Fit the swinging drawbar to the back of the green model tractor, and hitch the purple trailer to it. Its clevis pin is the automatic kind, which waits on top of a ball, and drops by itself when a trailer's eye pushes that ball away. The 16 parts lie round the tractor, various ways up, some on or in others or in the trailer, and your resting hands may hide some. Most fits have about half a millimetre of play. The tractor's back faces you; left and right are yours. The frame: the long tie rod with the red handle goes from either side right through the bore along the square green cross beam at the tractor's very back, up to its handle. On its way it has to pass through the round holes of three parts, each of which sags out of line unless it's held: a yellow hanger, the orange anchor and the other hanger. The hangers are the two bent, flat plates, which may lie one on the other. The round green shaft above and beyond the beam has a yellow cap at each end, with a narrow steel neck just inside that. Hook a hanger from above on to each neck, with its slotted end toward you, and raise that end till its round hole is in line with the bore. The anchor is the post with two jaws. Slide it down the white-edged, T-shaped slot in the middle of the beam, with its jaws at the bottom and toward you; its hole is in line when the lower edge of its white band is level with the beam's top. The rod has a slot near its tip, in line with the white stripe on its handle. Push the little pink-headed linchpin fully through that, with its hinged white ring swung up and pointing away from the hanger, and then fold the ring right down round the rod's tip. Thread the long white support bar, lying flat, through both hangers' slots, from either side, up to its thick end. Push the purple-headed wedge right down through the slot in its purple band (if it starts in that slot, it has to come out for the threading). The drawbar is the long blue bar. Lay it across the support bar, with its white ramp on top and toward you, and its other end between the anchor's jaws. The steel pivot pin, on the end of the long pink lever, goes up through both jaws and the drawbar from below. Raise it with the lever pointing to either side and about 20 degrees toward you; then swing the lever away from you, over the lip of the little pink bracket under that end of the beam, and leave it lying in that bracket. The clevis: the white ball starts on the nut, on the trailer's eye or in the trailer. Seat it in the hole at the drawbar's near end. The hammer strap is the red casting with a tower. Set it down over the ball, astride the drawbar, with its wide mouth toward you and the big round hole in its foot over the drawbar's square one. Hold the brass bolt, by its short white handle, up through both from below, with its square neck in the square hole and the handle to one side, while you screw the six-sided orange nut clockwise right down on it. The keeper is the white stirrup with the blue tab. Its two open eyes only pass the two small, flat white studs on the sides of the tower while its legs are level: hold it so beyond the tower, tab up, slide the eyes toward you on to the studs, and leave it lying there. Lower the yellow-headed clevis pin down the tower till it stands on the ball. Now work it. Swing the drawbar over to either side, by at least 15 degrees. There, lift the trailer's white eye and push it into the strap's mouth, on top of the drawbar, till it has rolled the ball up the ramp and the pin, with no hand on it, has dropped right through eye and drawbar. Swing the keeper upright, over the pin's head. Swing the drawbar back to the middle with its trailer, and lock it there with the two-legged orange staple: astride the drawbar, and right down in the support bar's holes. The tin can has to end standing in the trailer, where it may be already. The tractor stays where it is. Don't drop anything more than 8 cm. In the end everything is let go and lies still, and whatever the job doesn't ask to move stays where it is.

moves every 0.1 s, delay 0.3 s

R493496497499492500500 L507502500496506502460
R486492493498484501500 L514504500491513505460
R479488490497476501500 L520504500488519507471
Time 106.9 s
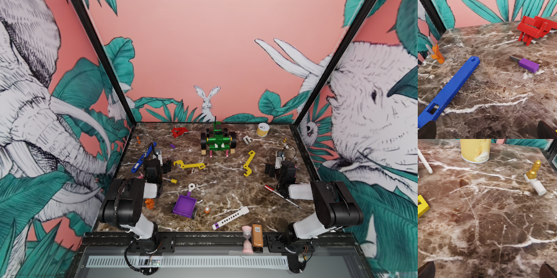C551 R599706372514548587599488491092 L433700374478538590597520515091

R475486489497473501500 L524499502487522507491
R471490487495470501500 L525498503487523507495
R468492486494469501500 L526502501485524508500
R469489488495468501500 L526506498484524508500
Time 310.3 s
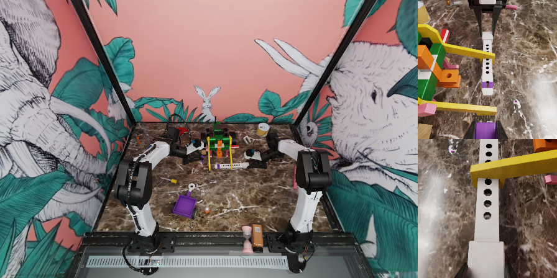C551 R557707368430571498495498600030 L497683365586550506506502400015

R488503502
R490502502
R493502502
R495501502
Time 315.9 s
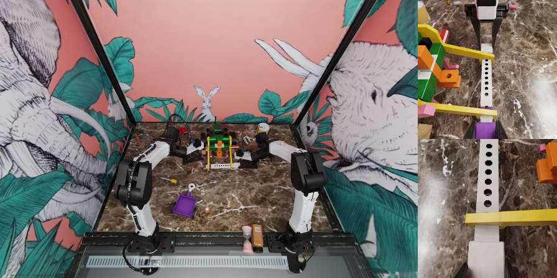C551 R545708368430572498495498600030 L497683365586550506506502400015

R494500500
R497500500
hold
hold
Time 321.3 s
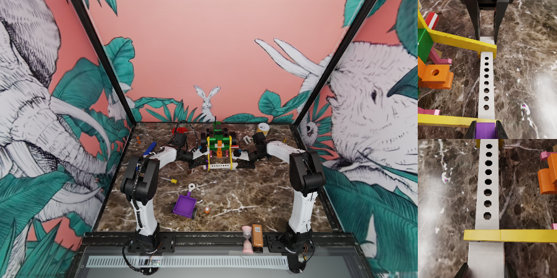C551 R542707367430572498495499600030 L504696366585552506506502400015

hold
hold
hold
L501503499
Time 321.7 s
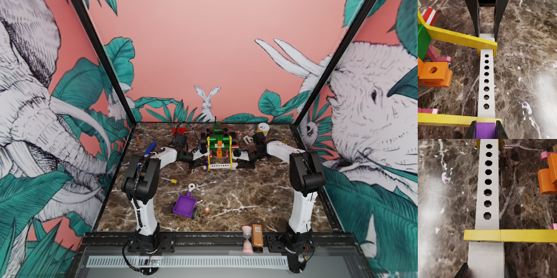C551 R542707367430572498495499600030 L504697366585552506506502400015

L501506499
L501507500
L501509500
L501509500
L501508499
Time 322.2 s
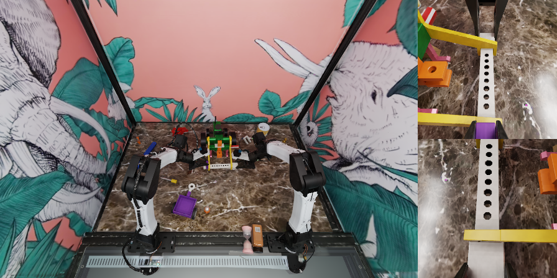C551 R542707367430572498495499600030 L504698366585552506506502400015

L500505499
L500504499
L500504499
L500504499
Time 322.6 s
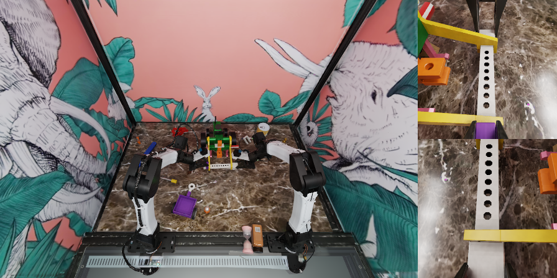C551 R542707367431572498495499600030 L504700366585552506506502400015

L500504499
L500504499
L500504499
L500504499
L500504499
L500504499
L500504499
L500504499
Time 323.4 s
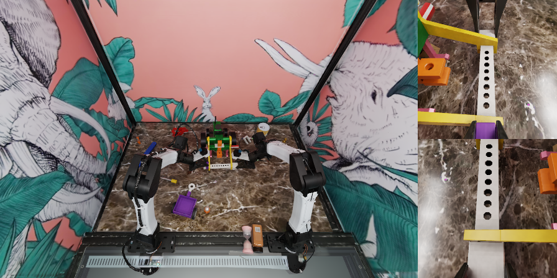C551 R542707367431572498495499600030 L504700366586551507506503400015

L500504499
R500500500500500501514 L500504499499500501514
R500500500500500501512 L500504499499500501512
R500500500500500500511 L500504499499500501510
R503503498
R504505496498501497500 L499498500
R504505496498501497500
R511497497498501498500 L491493500
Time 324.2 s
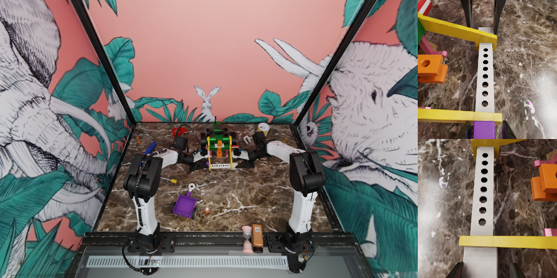C551 R541706369428570499495496600041 L504702365585552506506502400027

R519490497498501498500 L482489500
R528484497497504497500 L469484501500498501526
R535479499497507497500 L459479505501496501526
R535481497496511496500 L454478509501491502513
R532485495495513495500 L454478512502489502500
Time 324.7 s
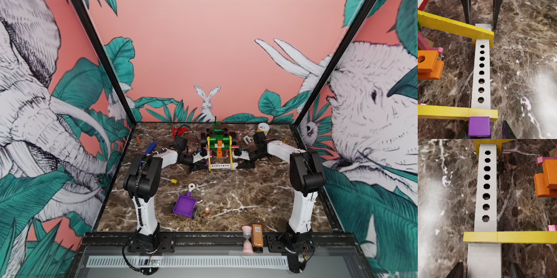C551 R543706368429570498496499600041 L502703364584553505506499400033

R526491493495513495500 L460481511502488503500
R526499489492515494500 L459487510500487504500
R528503489490517494500 L458491509499486505500
R528502492492517494500 L459492508498486505500
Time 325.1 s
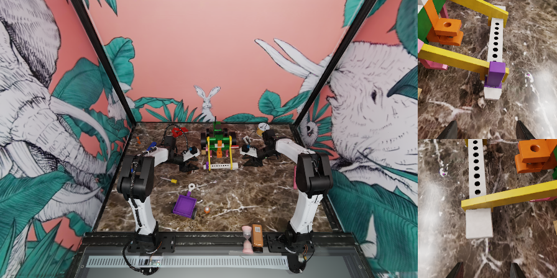C551 R552701369430571503506502600041 L488702367582557511516496401052

R529501494493518494489 L457492508498485505500
R529500495493518494489 L456492509497484505500
R527500496494517494493 L459491508498485505500
R528501496493518494500 L457492509497484505500
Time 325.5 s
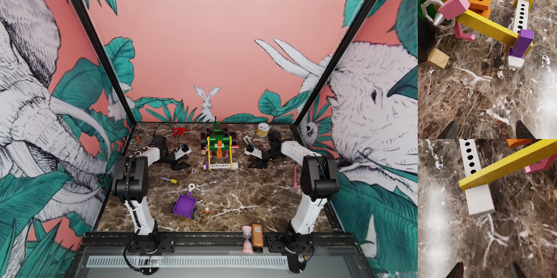C551 R559702367433574507521510597039 L476703370576562521530495405052

R529501495493518494500 L456491509498483505500
R527501495493517494500 L458490510498484505500
R528501495493518494500 L456489511498483505500
R529501493493518494500 L455488512499483506500
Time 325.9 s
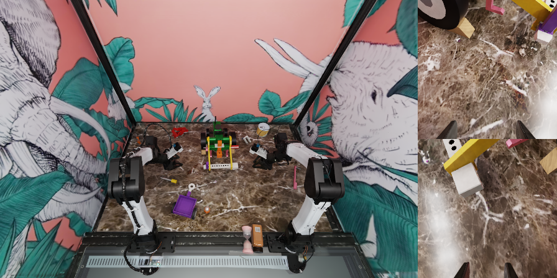C551 R567703366438577512538517591030 L463705373568567529544493411052

R528502493493517494500 L456487514499484506500
R529501493493518493500 L454488515499484506500
R529502493492518493500 L453489516499483506500
R527502492493517494500 L456493513498484505500
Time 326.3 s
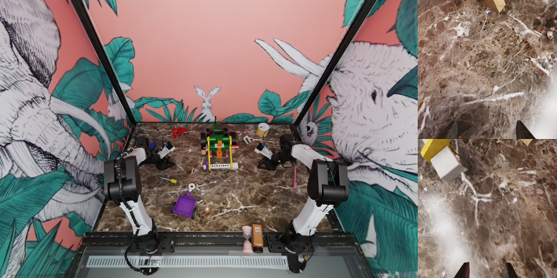C551 R574703365443581516553521582030 L450707374559573535559491420052

R529502491492518494500 L454497512497483505500
R529502489491518494500 L453499512496482505500
R527501490492517494500 L455498512496483505500
R528501489491518494500 L453497512496483506500
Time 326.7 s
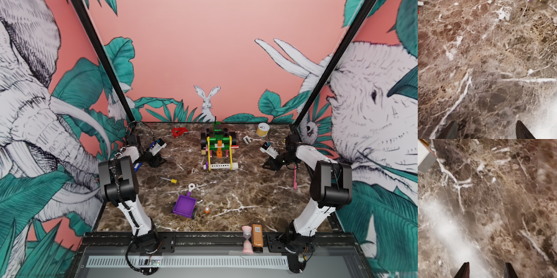C551 R582704365449584519566524571030 L437706378548577542571494430052

R529502489491518493500 L451498512496482506500
R528502488491517494500 L453498511497483506500
R528501488491518494500 L451498510497482506500
R529501489491518494500 L451498511497482506500
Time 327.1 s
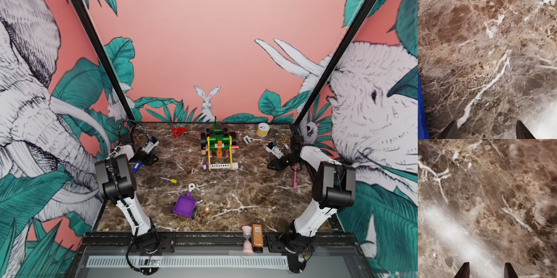C551 R589704364455587521578526557030 L425708381536582545581496442052

R527500490492517494500 L453497511497483505500
R531500490491519493500 L466495508498488504500
R535499490490522492500 L480494504499492502500
R539499491489524491500 L490493502500495501500
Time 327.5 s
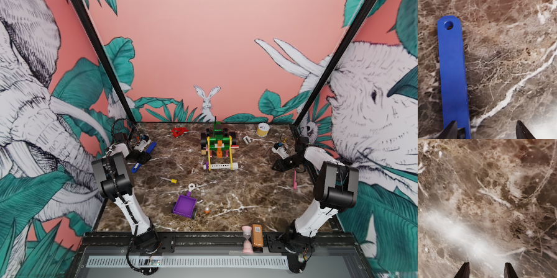C551 R596706363462590520587528541030 L412710384524586546590499456052

R541499492489525491500 L492492502501497500500
R541500491488526491500 L493491503
R541503489487526492500 L493491503
R539506488486525493500 L493492503
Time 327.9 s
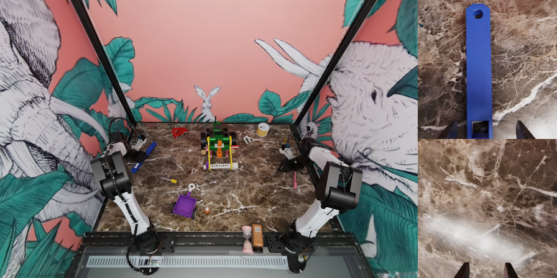C551 R605706361470593519594526520030 L407711385518587545592500462052

R535506489487522493500 L495495502
R529505489489518494500 L498497500
R520503491492512495500 L500498500
R518502491493511495500 L501498501
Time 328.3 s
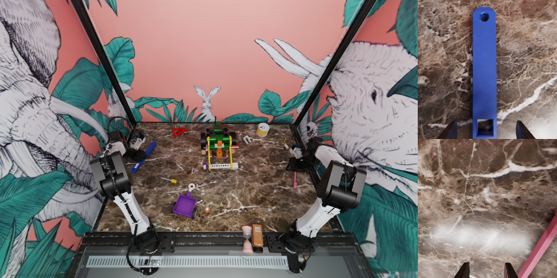C551 R616706360480597516598521494030 L405709385518587546593501463052

R517502492493510496500 L501498501
R517503492493509496500 L500498501
R517503493493509496500 L500498501
R516503492493508496500 L501498501
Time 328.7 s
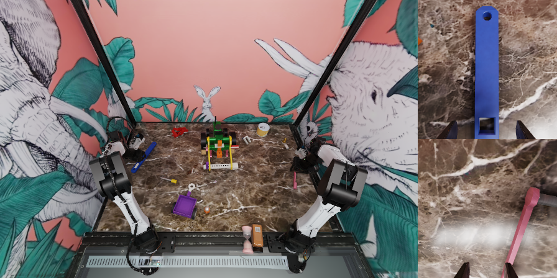C551 R621707359484598513596518481030 L405709385517587546593500464052

R516502492494508496500
R516502492494508496500
R513502493495506496500
R510502494496504497500
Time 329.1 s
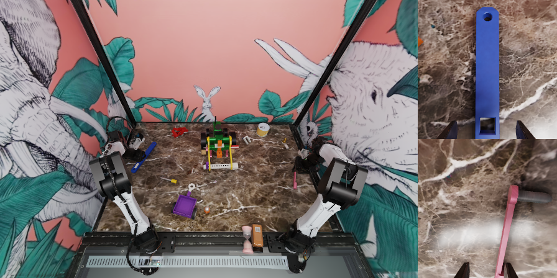C551 R624707358486599510595516473030 L405709385517587546593501464052

R507502494496502497500
R507502494497502497500
R507501494497501497500
R507501495497501497500
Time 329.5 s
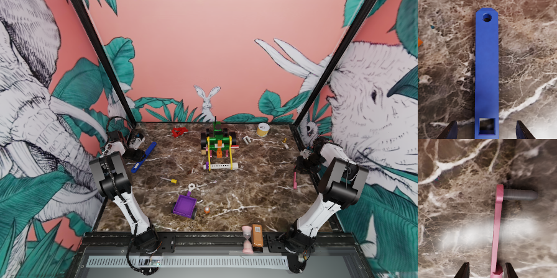C551 R626707358488599509594514468030 L405709385518587546593500464052

R506501495497501498500
R504501497
R502501498
hold
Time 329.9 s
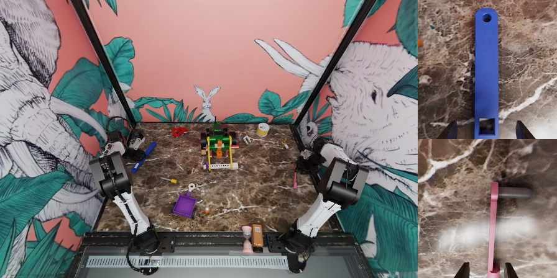C551 R627707357489599508594513467030 L405709385518587546593500464052

hold
hold
R498507501 L502506503
R497513501500501502500 L503511505
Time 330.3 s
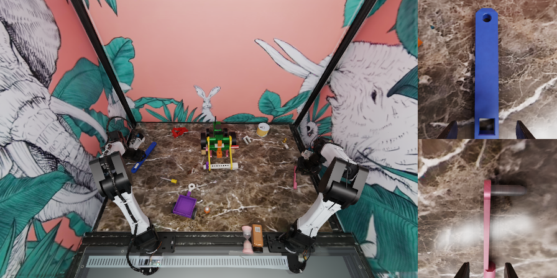C551 R628708356491599506594511467030 L405709385518587546593500464052

R496517501 L504516507
R496517501500501503500 L504518506
R495516500 L505522504
R495514501 L506524502
R494514501 L506525501
R494514501 L506525500
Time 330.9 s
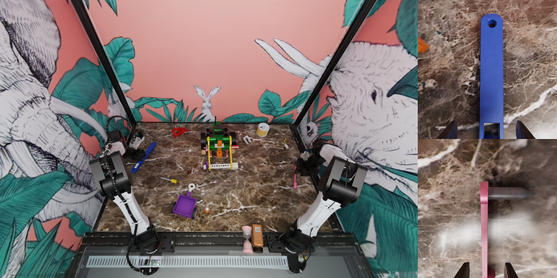C551 R628711356490599505593511465030 L404709387517586549593502464052

R494515502 L505526500497501499500
R494513502 L506524500497501500500
R494510502 L505522499
R494507501 L505518498
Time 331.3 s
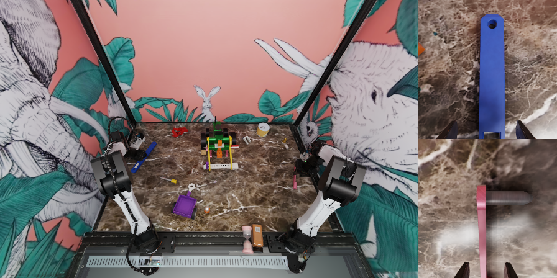C551 R628714356490599505593511465030 L405711388517586549593502464052

R494506501 L505517498
R493506500 L504518497497500499500
R494504500 L505518497497500499500
R497502500 L504515496497500499500
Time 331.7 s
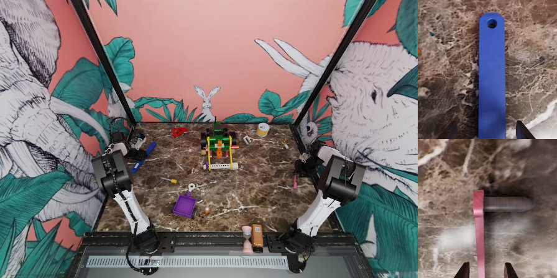C551 R628715357490599505593511465030 L405713389517585549593502464052

R498501501 L502509498
L500502500
hold
hold
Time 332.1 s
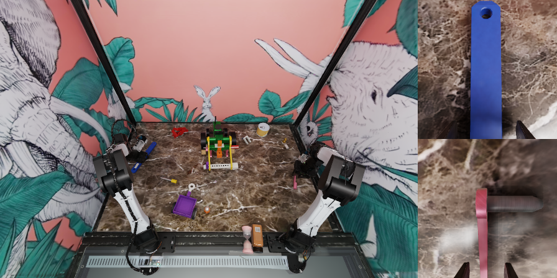C551 R627716356488599506593513464030 L406717388518586547593500463052

hold
hold
R499500500499499500470 L500500500499500501460
R499500500499499500470 L500500500500500500460
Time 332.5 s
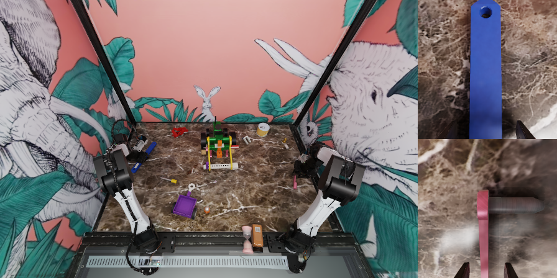C551 R627717357488599506593514465030 L406717388518586547593500464052

R500500499499499500488 L500500500500500500467
R500500499499499500495 L500499500500500500474
R500500499499499500495 L500499500500500500474
R500500499499500500495 L500499500500500500473
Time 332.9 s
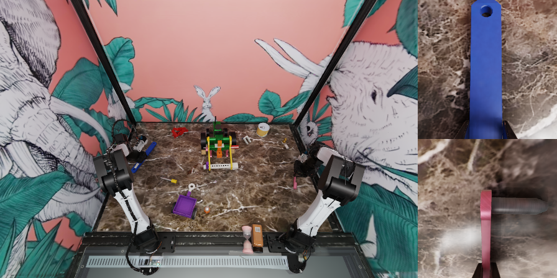C551 R627717357488599506593514465006 L406717388518586547593501464028

hold
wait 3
R500487499 L500486499
R500473499 L500472499
R496468500503497500495 L507461492
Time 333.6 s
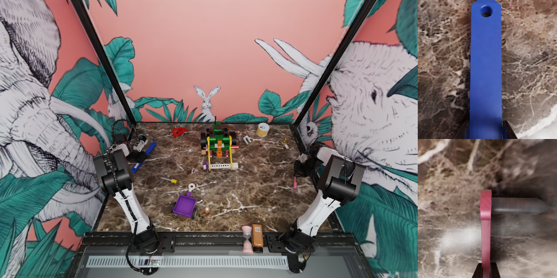C551 R627717357488599506593514465006 L406717388518586547593501464028

R492467502507494500495 L514452487501499501490
R488468501510491500495 L519446483503498501490
R484471503513489501495 L526450479503497501490
R482477503514488502495 L531461476502496500490
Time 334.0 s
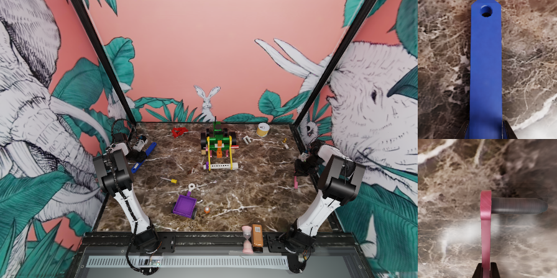C551 R626713356486599503593514465006 L407715387518588544593499464028

R480483502515487502495 L533471473501496500490
R485486506514489501495 L525478480501496500490
R486485509516489501495 L523477482502495500490
R486483512517489501495 L524475483503494500490
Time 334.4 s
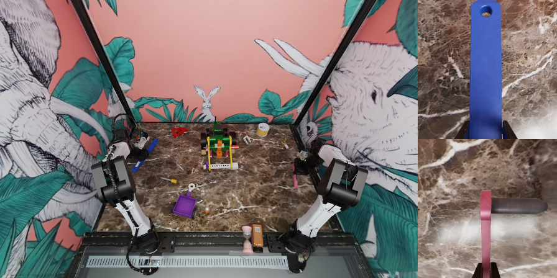C551 R621708355484598508595517475006 L416702381517587546594500465028

R484483510518487502495 L530474479503494500490
R487483510516489501495 L525476484503495500490
R486483511517489501495 L525477485503495500490
R485483511518488501495 L526480483502494500490
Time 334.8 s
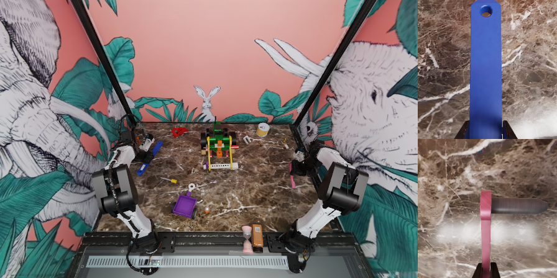C551 R616707354481597513597521486006 L425698374516588545595499468028

R482483510519487502495 L532481478502493500490
R486483511517489502495 L526481483502494500490
R485483511517489502495 L525481484503493500490
R484483511518488502495 L525484485502492500490
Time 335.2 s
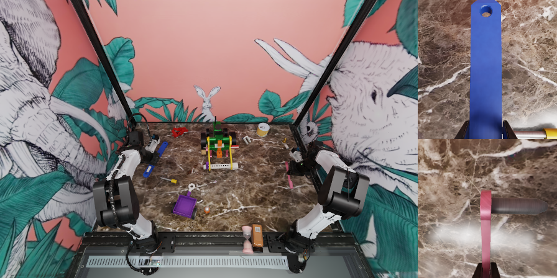C551 R612705354477595519597524498006 L435693369515587546596500471028

R481482510519487502495 L531485480502492501490
R485482510517489502495 L525485484502493500490
R485482511518489502495 L524486485503492500490
R484482511518488502495 L524488486503491500490
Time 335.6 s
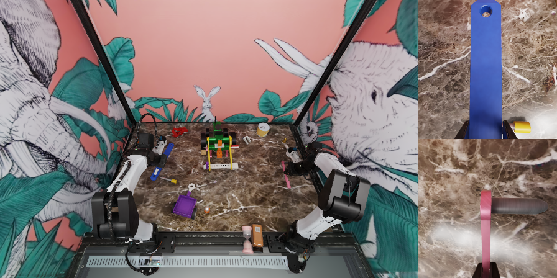C551 R607704354472593524596527510006 L446689363513587547596500474028

R480482510519487502495 L530489483502491500490
R484482510518489502495 L525489487502492500490
R484482510518489502495 L523489489503490500490
R483481510518488503495 L525490489503489500490
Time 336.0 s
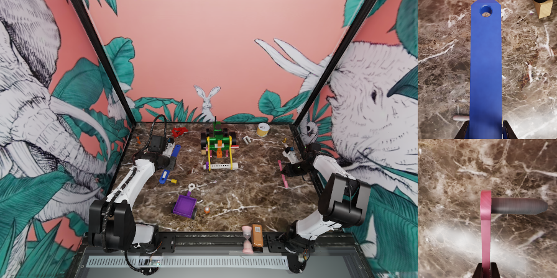C551 R602702354467590529594528522006 L457687358512587547597500476028

R480481510519486503495 L530489488504489500490
R484481510518489503495 L524488491504491499490
R483481509518489503495 L522489495505489499490
R482480509519488503495 L525489497505489499490
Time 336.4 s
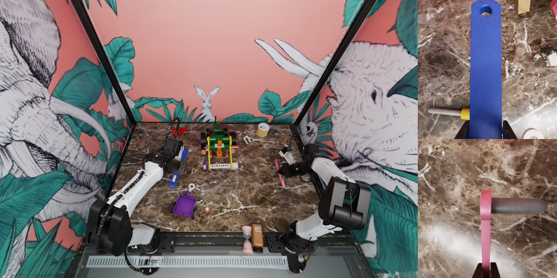C551 R597701355462586533590527533006 L469687353510588546598500479028

R479480509520486503495 L533490497505489500490
R483481509518488503495 L527491499505491499490
R483480509519488503495 L525493501504489499490
R482480508519488503495 L527495501504489499490
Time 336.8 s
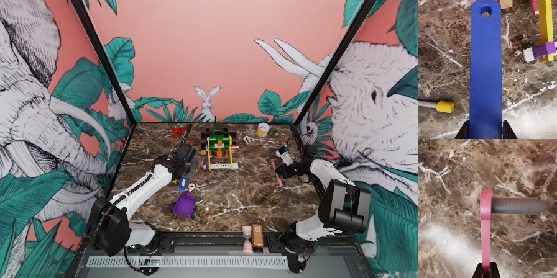C551 R593700355456582536585527545006 L480687348508588546599500484028

R479479507520487504495 L535496501505489500490
R483479507518489503495 L528495500505491499490
R483479508519488504495 L526497502505490499490
R482479508519488504495 L527498504505490499490
